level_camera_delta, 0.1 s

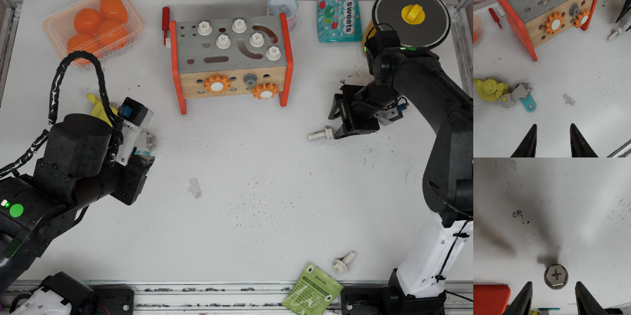R 228 835 366, -37 93 -6, 16 -1 -99, 43. L -156 648 226, 32 78 54, 86 -1 -50, 32. Camera 876, 1 94 33, 100 -1 0

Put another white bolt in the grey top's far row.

R497509497499499502501 L500500500500500500499
